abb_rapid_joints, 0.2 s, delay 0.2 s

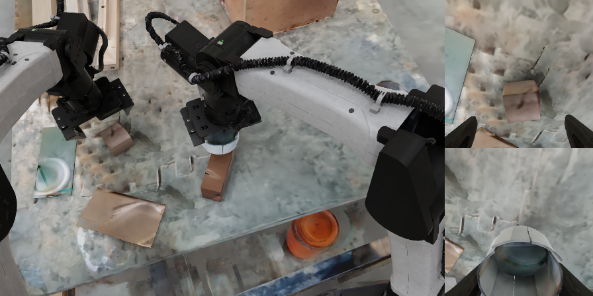R joints 40 117 105 -68 4 25, 335 -27 132, 17 5 -99, 26 -97 0, 76. L joints -13 120 97 -61 0 -37, 415 202 79, 10 -3 -99, 40 -91 6, 93. Camera 2 1 718, 45 -5 -89, -13 -99 -2
T_ROB_R: MoveAbsJ [40.5,117.2,104.6,-68.2,4.0,25.5], vmax, fine, tool0;
T_ROB_R: g_MoveTo 75.6;
T_ROB_L: MoveAbsJ [-13.1,120.3,97.4,-61.4,0.3,-36.9], vmax, fine, tool0;
T_ROB_L: g_MoveTo 93.4;

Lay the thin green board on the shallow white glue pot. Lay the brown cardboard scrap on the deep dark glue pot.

T_ROB_R: MoveAbsJ [48.0,140.6,135.8,-77.3,5.8,35.3], vmax, fine, tool0;
T_ROB_R: g_MoveTo 71.9;
T_ROB_L: MoveAbsJ [-1.5,116.6,95.4,-61.6,0.1,-8.3], vmax, fine, tool0;
T_ROB_L: g_MoveTo 94.0;
